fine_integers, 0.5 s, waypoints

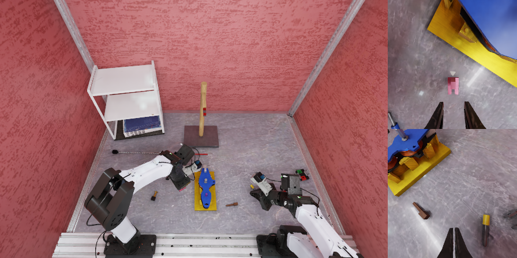R 196 -213 63, 41 58 -70, 73 -67 -13, 2. L 244 110 64, 10 -13 -99, -84 -55 -1, 26. Camera -116 57 901, 63 0 -77, 1 -100 1
19556,-21255,6260,-23831,-9649,-9036,215,24447,10967,6438,26928,-14564,2283,2577

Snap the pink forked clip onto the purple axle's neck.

20827,-20563,8686,-22755,-11012,-10918,160,24420,10939,6448,26906,-14538,2248,2508
